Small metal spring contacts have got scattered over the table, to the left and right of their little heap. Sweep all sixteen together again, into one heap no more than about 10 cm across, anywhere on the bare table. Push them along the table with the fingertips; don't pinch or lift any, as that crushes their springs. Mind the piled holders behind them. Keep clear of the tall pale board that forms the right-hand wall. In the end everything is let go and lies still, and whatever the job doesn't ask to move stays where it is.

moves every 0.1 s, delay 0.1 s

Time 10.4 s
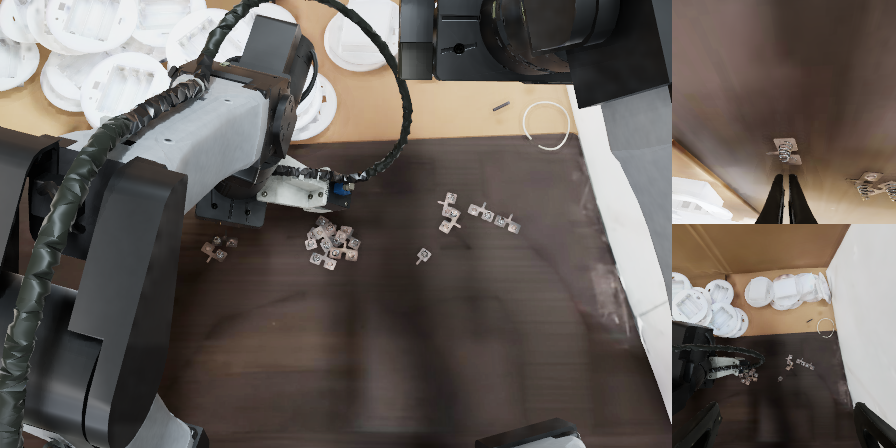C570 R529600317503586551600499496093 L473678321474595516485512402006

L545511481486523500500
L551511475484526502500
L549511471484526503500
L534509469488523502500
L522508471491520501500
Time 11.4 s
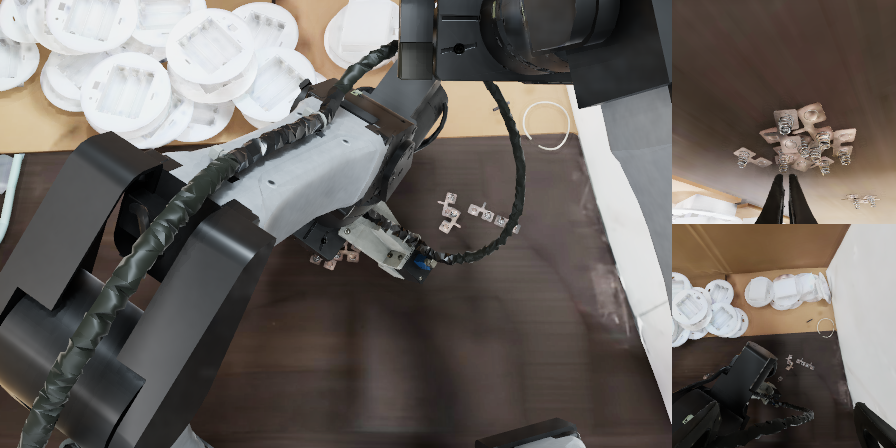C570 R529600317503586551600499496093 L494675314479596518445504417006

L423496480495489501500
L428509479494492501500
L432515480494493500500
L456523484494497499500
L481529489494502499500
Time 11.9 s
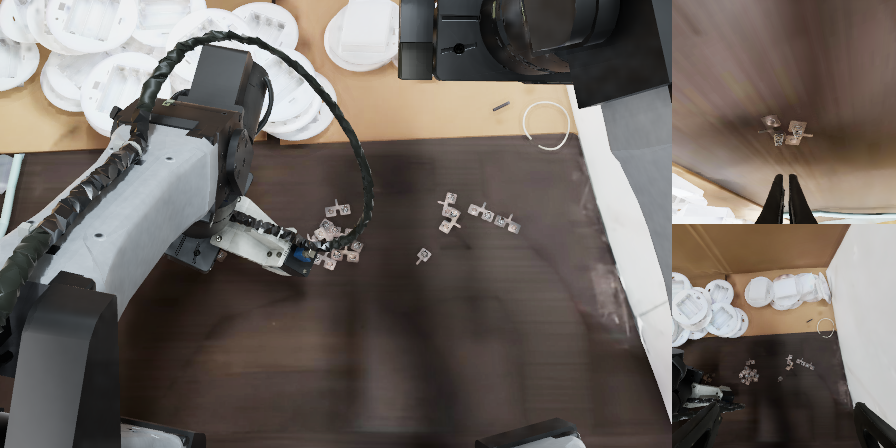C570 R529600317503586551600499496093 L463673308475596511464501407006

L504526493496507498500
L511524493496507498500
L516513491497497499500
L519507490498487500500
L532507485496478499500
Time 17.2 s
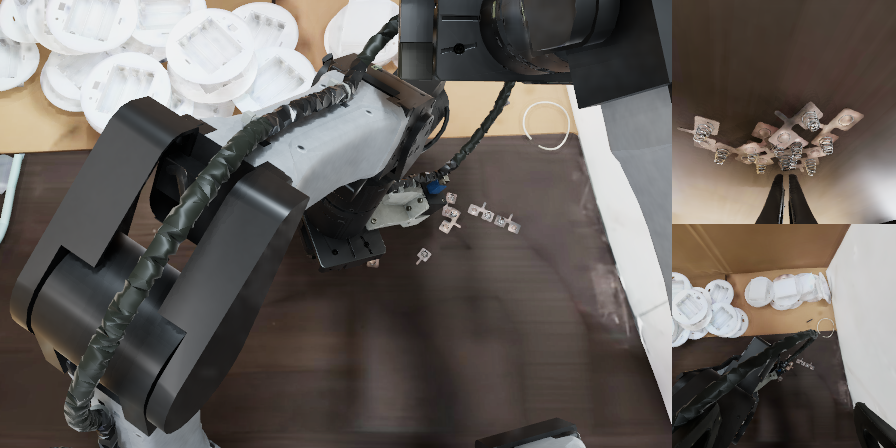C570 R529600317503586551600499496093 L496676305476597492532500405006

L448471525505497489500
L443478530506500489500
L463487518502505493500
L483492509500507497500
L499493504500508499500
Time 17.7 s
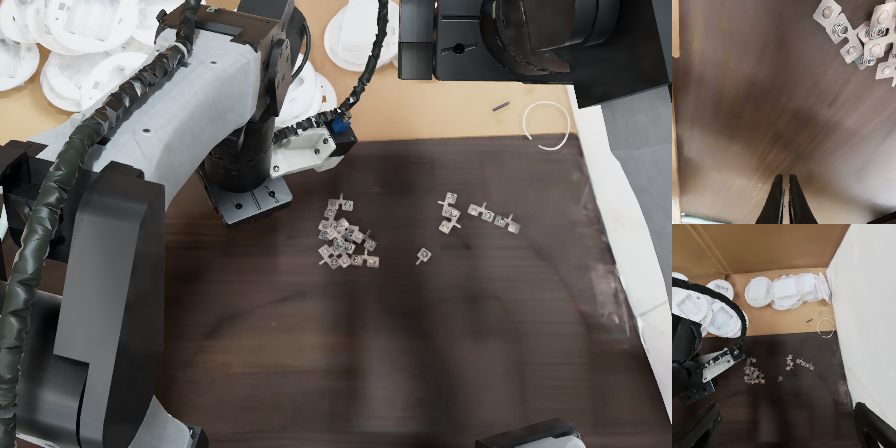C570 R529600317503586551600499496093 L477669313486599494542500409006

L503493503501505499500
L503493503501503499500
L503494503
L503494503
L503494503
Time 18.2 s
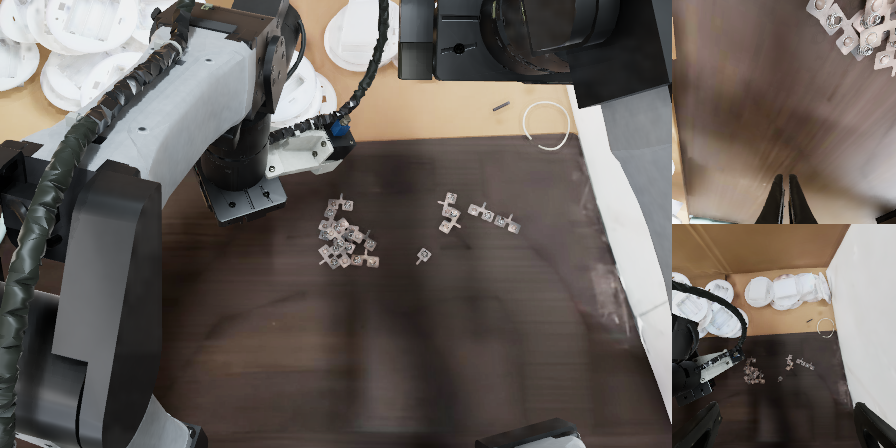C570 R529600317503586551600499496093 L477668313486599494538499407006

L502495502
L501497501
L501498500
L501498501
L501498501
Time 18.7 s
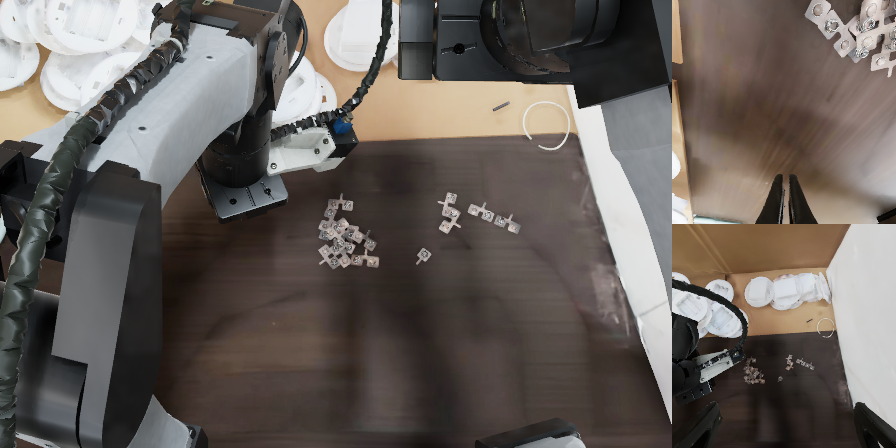C570 R529600317503586551600499496093 L477668314487599494537499407006

L500498501
L500498501
hold
hold
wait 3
R501514494496492497460 L489484500500500501540
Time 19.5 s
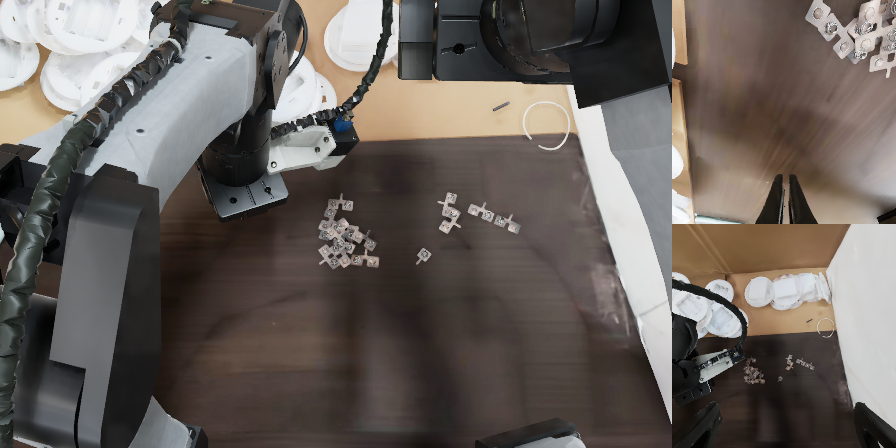C570 R529600317503586551600499496093 L477667314487599495537500407006

R502528489492485495460 L479468499501500502540
R503545483487476491460 L461454497501501502540
R502550481486470490460 L445450493499500502540
R500556481484464488463 L433458487496501503539
R499560481483461488482 L429467484494503503520
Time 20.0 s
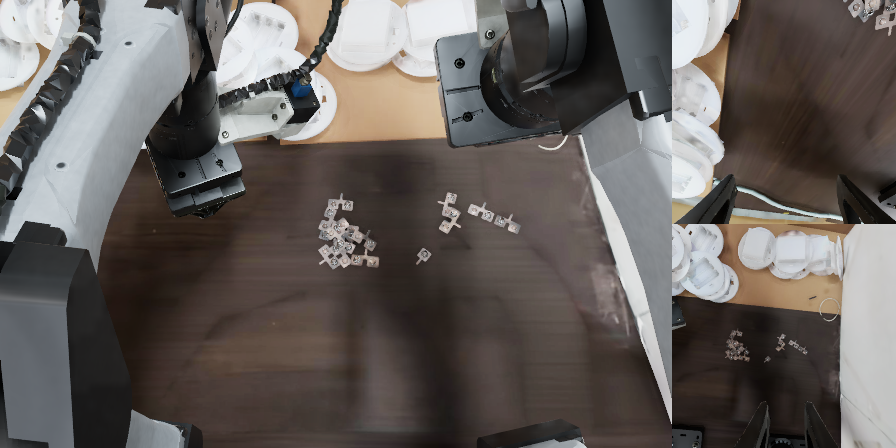C570 R531616311502593536598491517019 L466652315488599500539504408081

R499566483481457486500 L435479483493505502505
R500570484479456485500 L442485486494506500500
R500571488479455485500 L464493490496507500500
R501571490479456485500 L483499494496506500500
R502566493481458486500 L496503496496505500500
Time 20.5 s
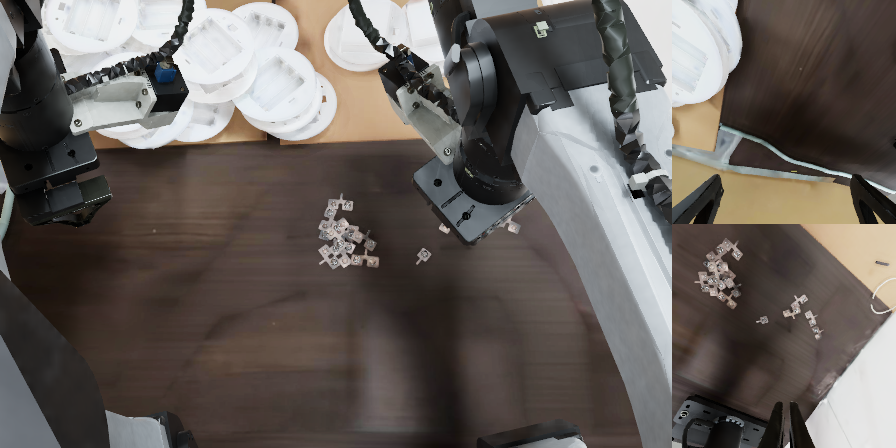C570 R532644302507599507577490564007 L443643311487599497540502408093

R503561496482460487500 L499503498497503500500
R503554498484464488500 L498503499498502501500
R503549499485467489500 L498503500
R503536501492478493500 L498503500
R503526502497488497500 L498503500
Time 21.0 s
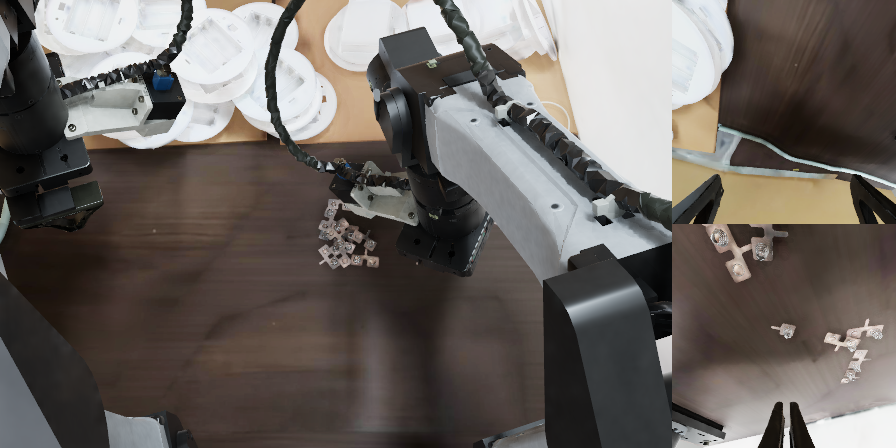C570 R532668300522597490541500591007 L443643311488599496537501407093

R503513501500494499500 L499503500
R502506499499497499500 L499503500
R503503496497498499500 L500503500
R503502494496498498500 L500502500
R504502492496498498500
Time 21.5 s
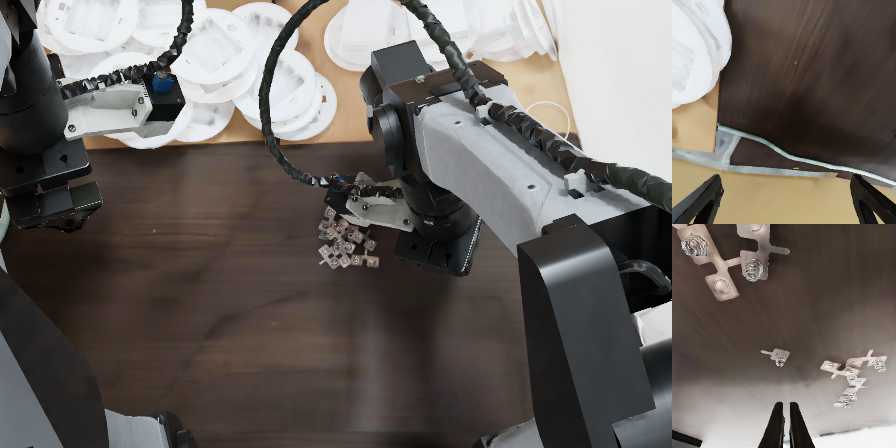C570 R532672303523597494535498593007 L442643311487599495536500407093

R503502492496498498500
R504502493496499498500
R503501493496499499500
R502501494497499499500
R501500495
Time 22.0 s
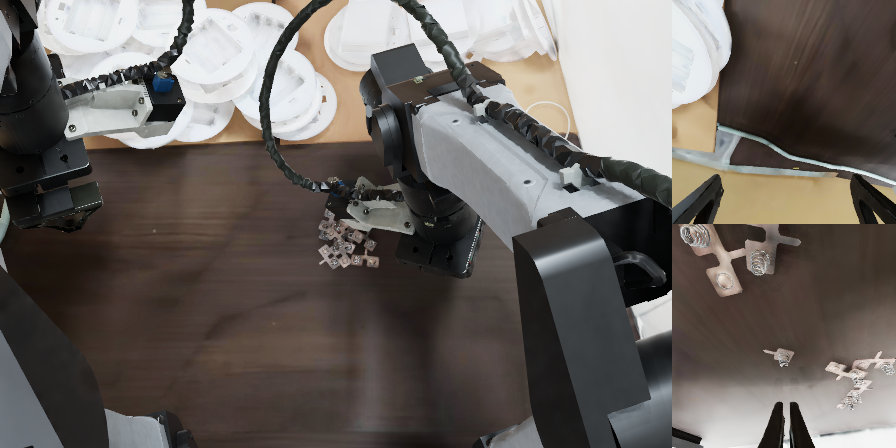C570 R532673302524597492534499594007 L442643311487599495536500407093

R501500497
hold
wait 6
R497508501500505501500
R495516501500510502500
R492517506501510502500
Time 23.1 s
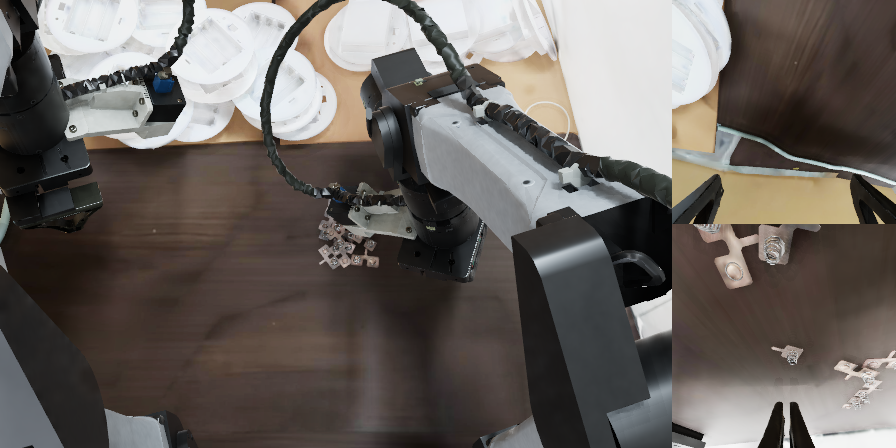C570 R533673300525596490534501594007 L442644311487599495536500407093

R488514511503508502500
R482507512503509502500
R477503512501510502500
R464501519501501502500
R455500523501491501500
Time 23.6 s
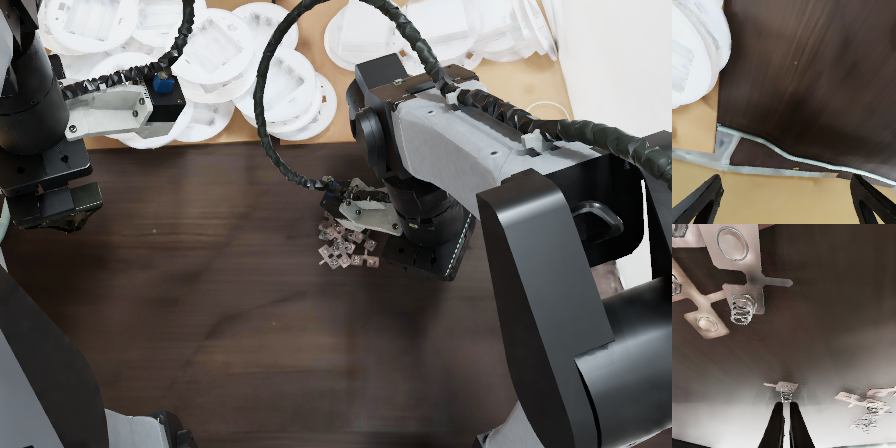C570 R529677302525596488541501591007 L442644311487599495536500407093

R457500521501485502500
R466500517502484502500
R483491509502490502500
R491482505501494501500
R513477513501485501500
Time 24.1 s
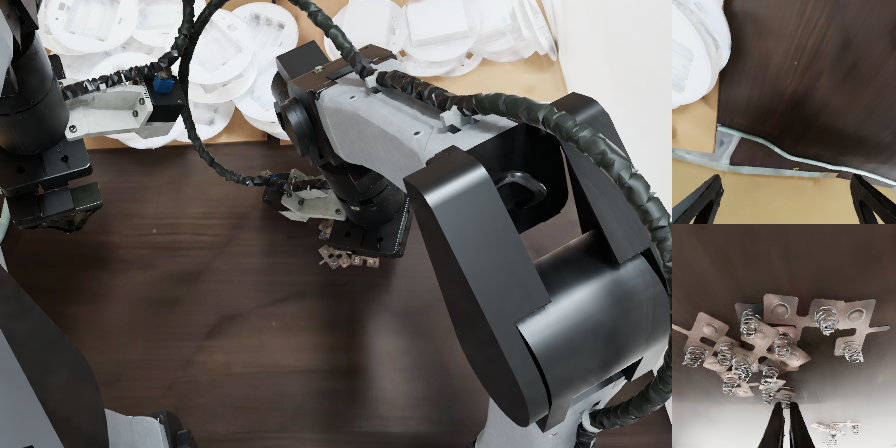C570 R517677308525596493527500596007 L442644311487599495536500407093

R532473522502473501500
R546478530503463500500
R552486533502456499500
R547500532501450499500
R543507535501447500500
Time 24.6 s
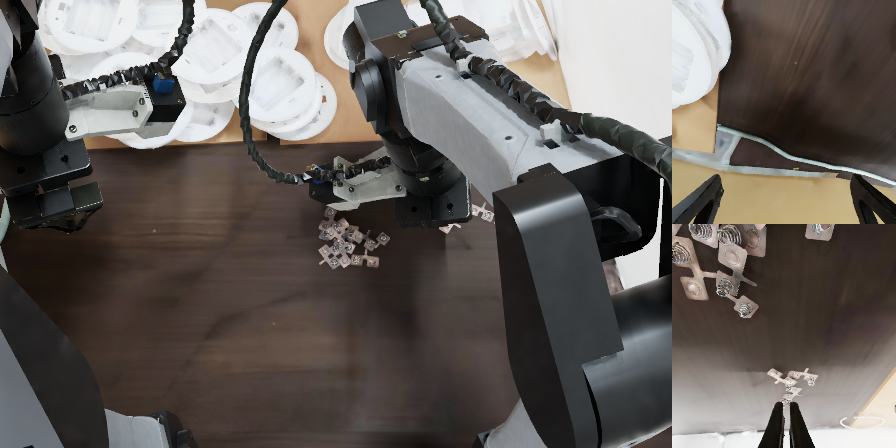C570 R531670315525597501496500600007 L442644311487599495536500407093

R526516528501460501500
R510522521501473501500
R493521513502483501500
R486519507502490501500
R481508502503496500500
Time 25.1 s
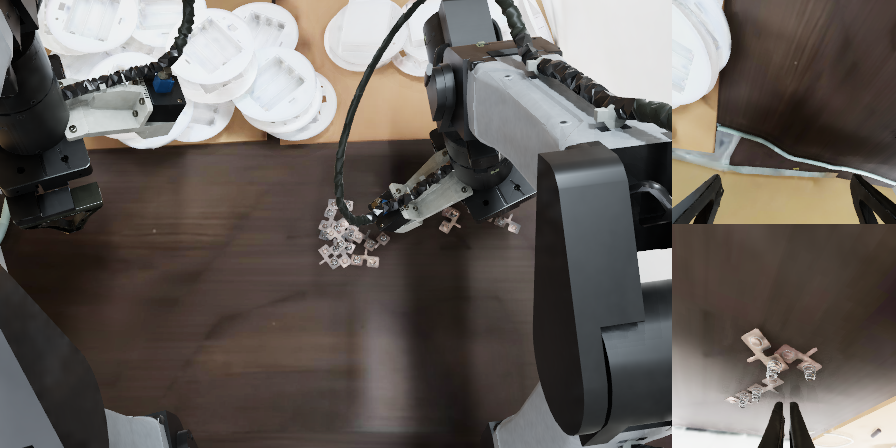C570 R542676320523597508461502592007 L442644311487599495536500407093

R479499499503501500500
R466498494502511500500
R456500490502520500500
R446500489501528501500
R443501490500533502500
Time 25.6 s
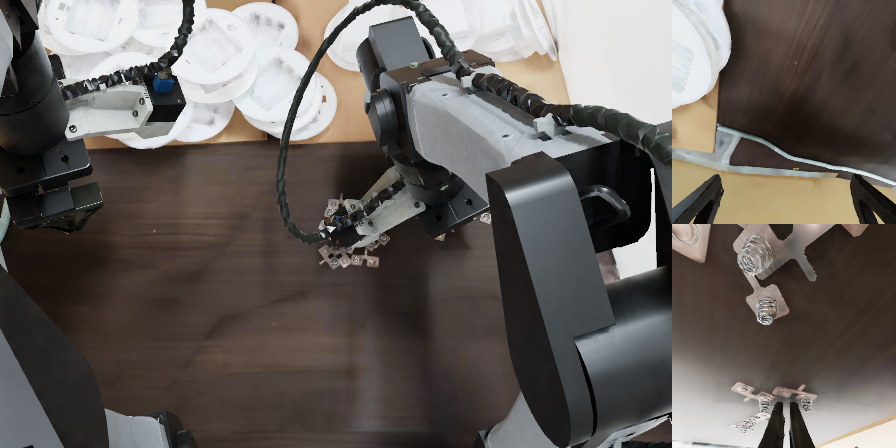C570 R529677317524597508463502593007 L442644311487599495536500407093

R456500493500533502500
R467500493500529502500
R483491495501522502500
R490482498502514503500
R520477495502517501500
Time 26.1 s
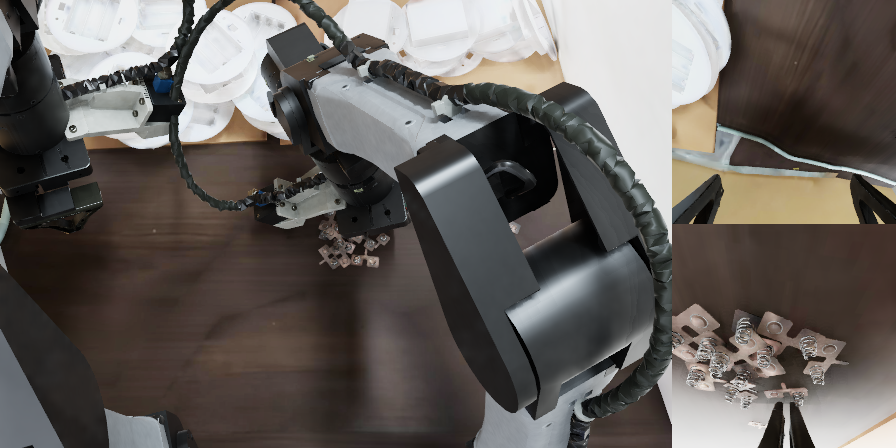C570 R516677315526596502491500600007 L442644311487599495536500407093

R547473492503522500500
R564478492505527500500
R570488492505527500500
R564497492504524499500
R561500494505523499500
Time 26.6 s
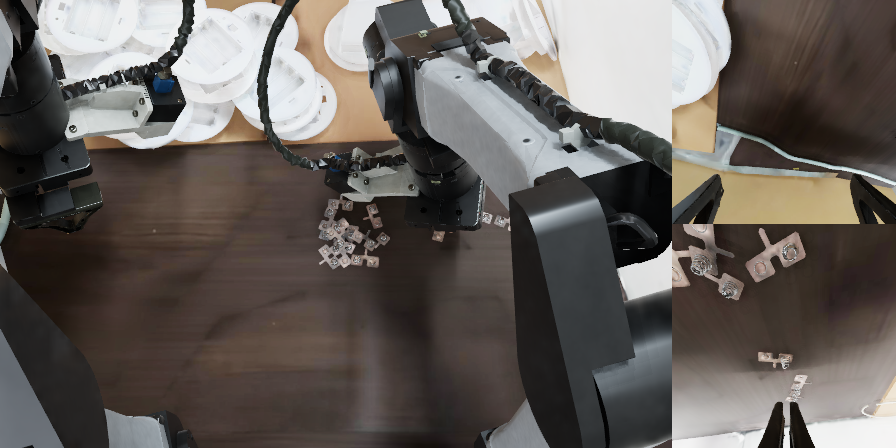C570 R536670312526597497521497598007 L442644311487599495536500407093

R556507496504521499500
R554515497504520499500
R532508502503511499500
R512500506503503499500
R498496510503498500500
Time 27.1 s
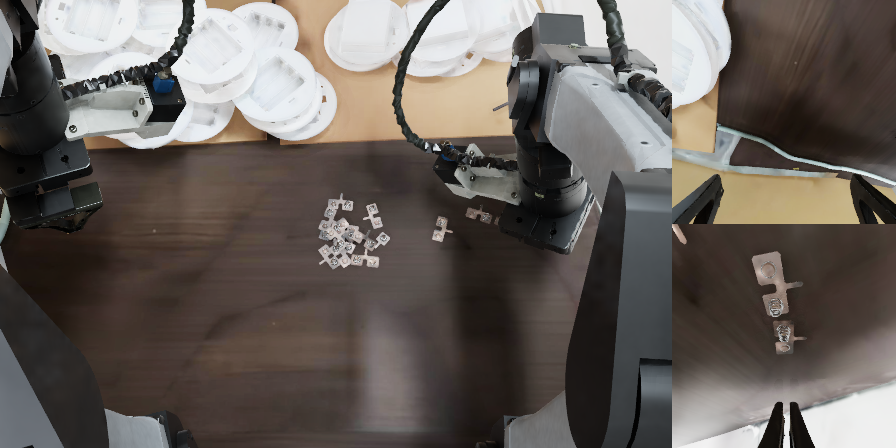C570 R557672307526596490548496588007 L442644311487599495536500407093

R496497510503498501500
R497497509503499501500
R498497509503499501500
R498497509503499501500
R498497509503499501500
R498497509
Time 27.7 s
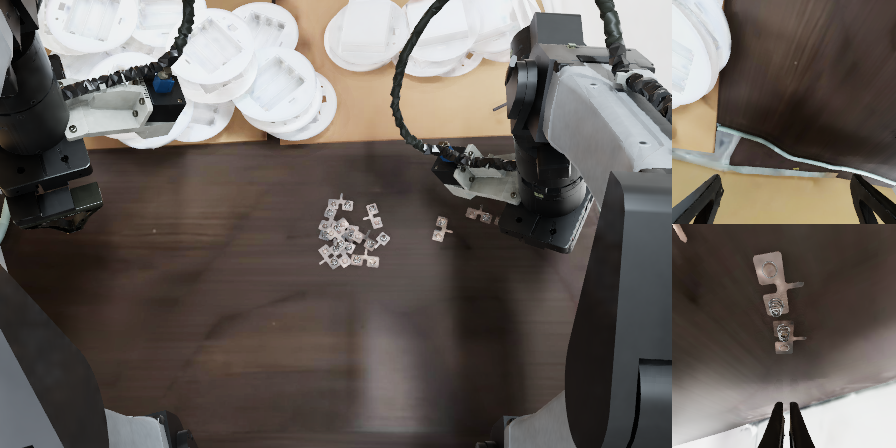C570 R557672307526596491546496589007 L442644311487599495536500407093

R498498507
R498499505
R499500502
hold
hold
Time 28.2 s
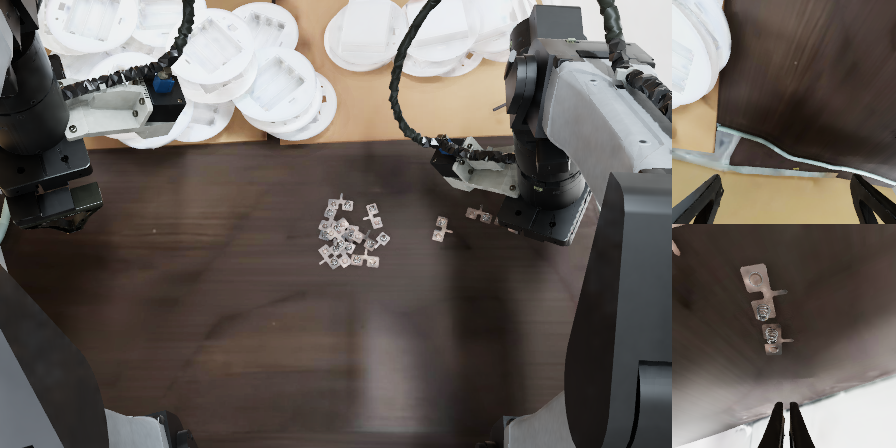C570 R557671309526596493546494589007 L442644311487599495536500407093

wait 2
R499509501496495502500
R497519502492489505500
R497525498492490505500
R498527492493493504500
R495521493496497502500
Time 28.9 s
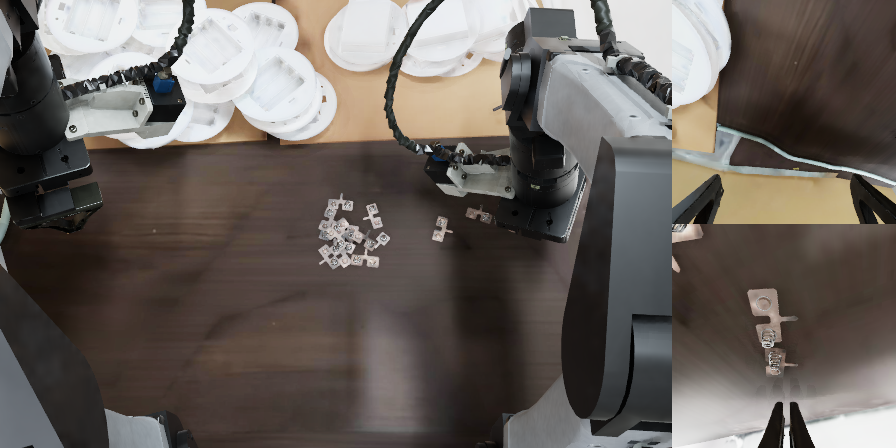C570 R556676310523597491539500592007 L442644311487599495536500407093

R491518493496499501500
R487511497498490499500
R482507501499480498500
R469507501499474500500
R458507500499471502500
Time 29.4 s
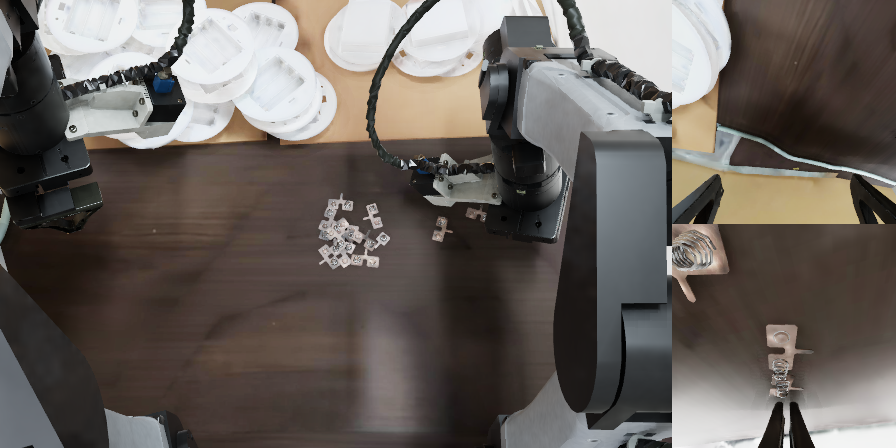C570 R553677311527596493527499596007 L442644311487599495536500407093

R452507496499470503500
R450507492498471503500
R449509487496481503500
R449510485494491503500
R451510484494507503500
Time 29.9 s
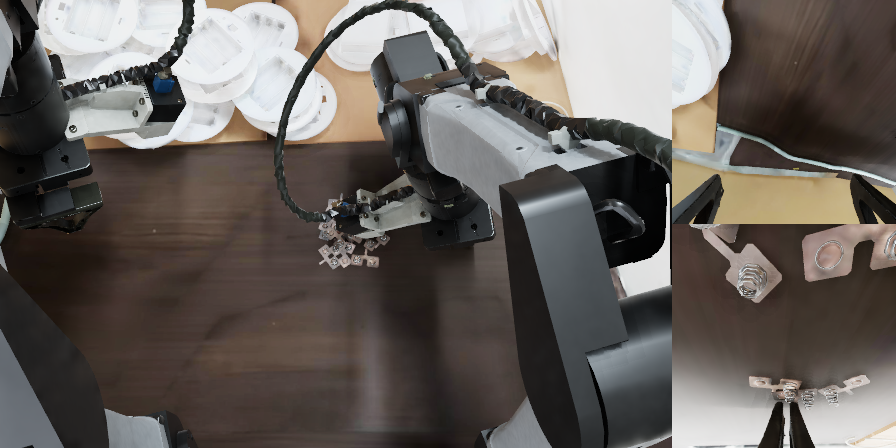C570 R536677313528596504491498600007 L442644311487599495536500407093

R452510485494519502500
R461510486495522502500
R470510485495520502500
R483501486496515503500
R490492489497511504500
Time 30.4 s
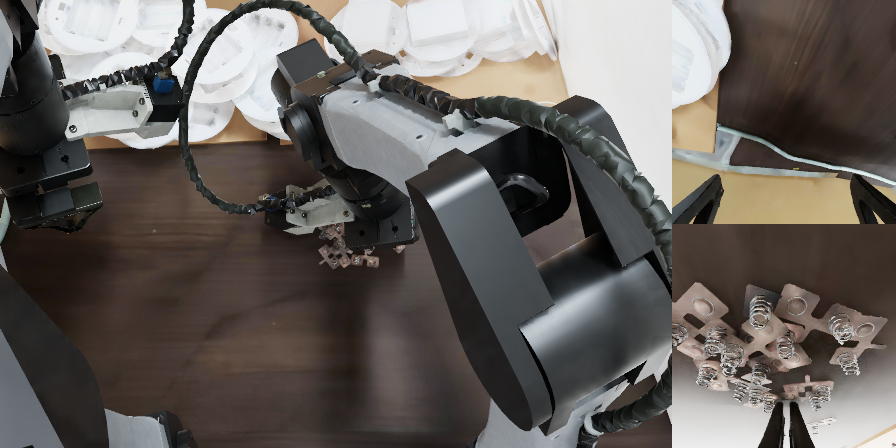C570 R518677312528596501500499600006 L442644311487599495536500407093

R511476494498514507500
R531461499499519508500
R551458503500524510500
R560464504500525511500
R542491496498515507500
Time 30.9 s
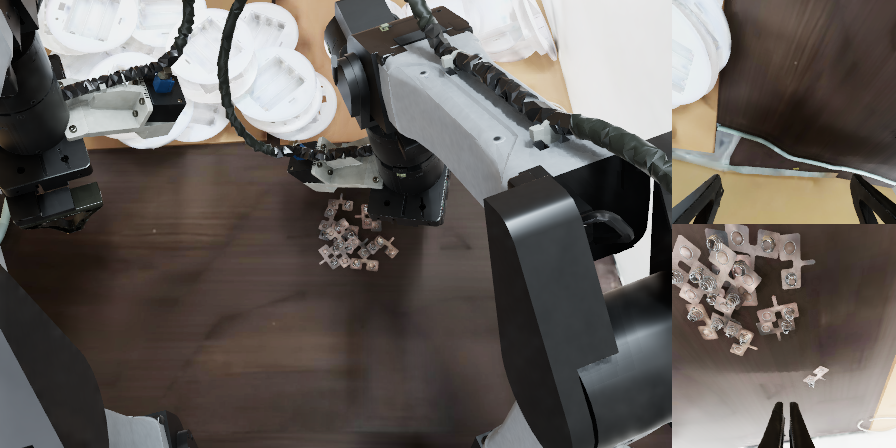C570 R526667314517599499524497597006 L442644311487599495536500407093

R520513492496506503500
R501517490496499501500
R498514492497498500500
R499510494
R500508494
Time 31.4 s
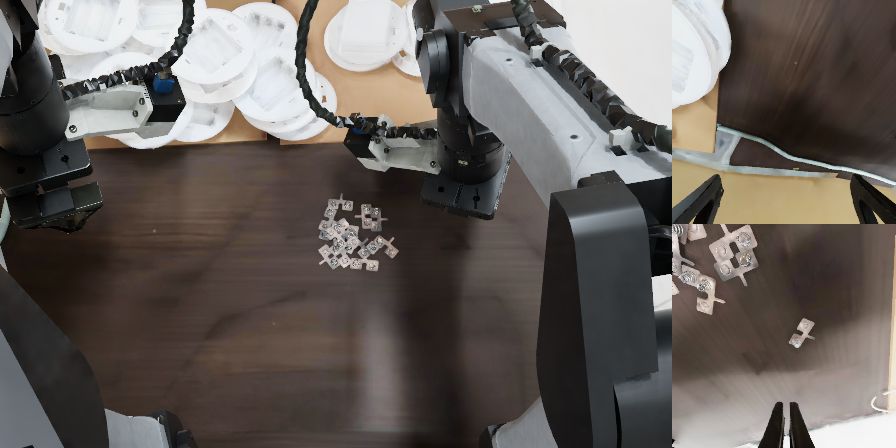C570 R535667314513599497534498594006 L442644311487599495536500407093

R500508492497499500500
R500508492496500500500
R500507493497500500500
R500504496
R500502497
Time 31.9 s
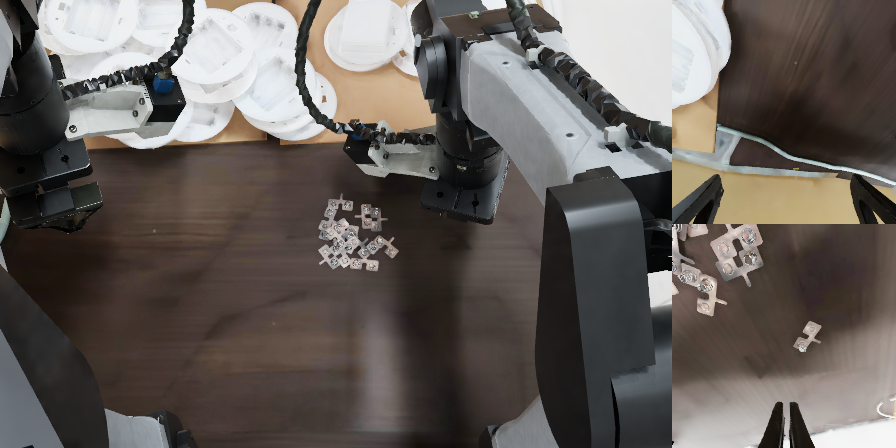C570 R535668313513599496533499594006 L442644311487599495536500407093

hold
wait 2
R501502514500491495500
R502505528501483491500
R505508538501476487500
R509507544502474486500
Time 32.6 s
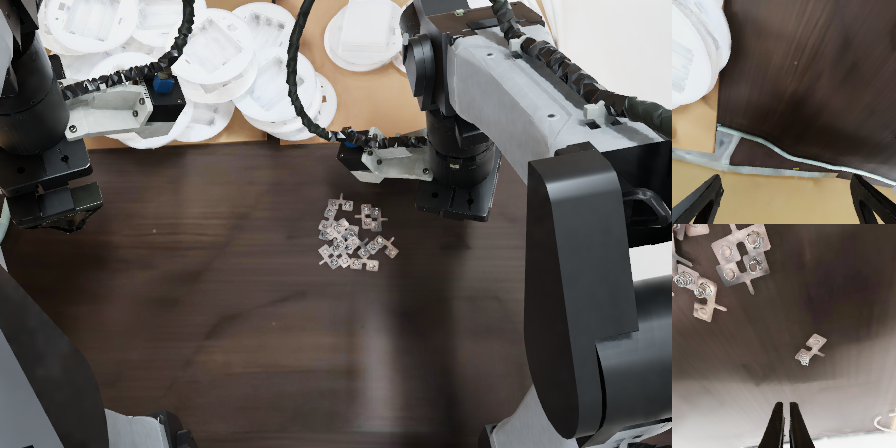C570 R534671315516599494524502597006 L442644311487599495536500407093

R511511529502481489500
R510516515501488492500
R505509507502486495500
R500504506503480496500
R492499505504474497500
